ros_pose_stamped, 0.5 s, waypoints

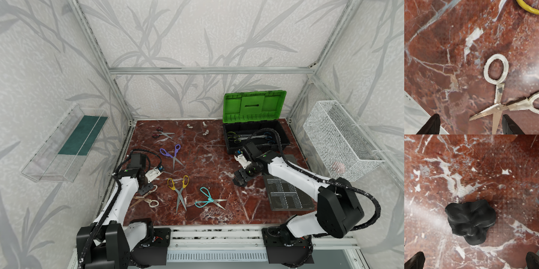R 264 -154 92, 24 12 -96, 50 -87 1, 92. L 220 350 89, 29 17 -94, -71 -62 -33, 56. Camera -111 52 879, 63 1 -77, 0 -100 -1
right_pose: {position: {x: 0.2637, y: -0.1541, z: 0.0923}, orientation: {x: -0.957, y: -0.257, z: -0.132, w: 0.028}}
right_gripper: {position: 0.0919}
left_pose: {position: {x: 0.2204, y: 0.3497, z: 0.0889}, orientation: {x: -0.895, y: 0.412, z: -0.097, w: 0.140}}
left_gripper: {position: 0.0560}

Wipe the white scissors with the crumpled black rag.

right_pose: {position: {x: 0.2681, y: -0.1480, z: 0.0215}, orientation: {x: -0.968, y: -0.249, z: -0.016, w: 0.000}}
right_gripper: {position: 0.0928}
left_pose: {position: {x: 0.2282, y: 0.3295, z: 0.0247}, orientation: {x: -0.880, y: 0.470, z: 0.045, w: 0.055}}
left_gripper: {position: 0.0567}
